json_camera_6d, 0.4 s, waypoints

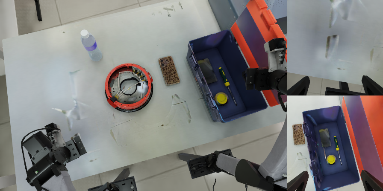R 384 -77 660, -1 -32 95, 99 -11 -3, 91. L -285 205 760, -10 3 99, 89 -44 11, 89. Camera 949, 0 -25 -97
{"right": {"position": [0.384, -0.077, 0.660], "rotation": [-0.112, -0.941, -0.319, 0.994, -0.109, -0.029], "gripper": 0.091}, "left": {"position": [-0.285, 0.205, 0.760], "rotation": [-0.436, -0.900, -0.016, 0.894, -0.435, 0.106], "gripper": 0.089}}

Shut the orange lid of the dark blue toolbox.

{"right": {"position": [0.467, -0.064, 0.592], "rotation": [-0.088, -0.849, -0.520, 0.974, 0.035, -0.223], "gripper": 0.092}, "left": {"position": [-0.285, 0.205, 0.760], "rotation": [-0.436, -0.900, -0.018, 0.894, -0.435, 0.106], "gripper": 0.090}}
